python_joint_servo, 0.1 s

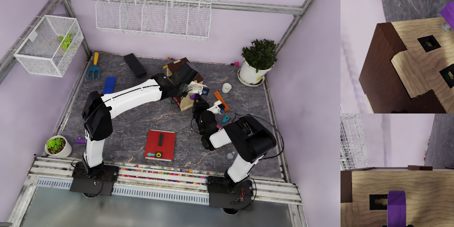R joints 34 99 22 74 21 91, 373 -130 146, 98 21 -4, -4 -3 -100, 13. L joints -51 113 103 -32 -27 68, 403 -65 229, 76 -23 -61, -59 18 -79, 0. Camera -160 -30 888, 50 3 -87, 10 -100 2
right.servo_j([0.592, 1.728, 0.388, 1.286, 0.368, 1.588])
right.gripper.move(0.013)
left.servo_j([-0.882, 1.967, 1.789, -0.564, -0.470, 1.190])
left.gripper.move(0.000)

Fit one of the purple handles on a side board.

right.servo_j([0.608, 1.731, 0.405, 1.317, 0.384, 1.591])
right.gripper.move(0.000)
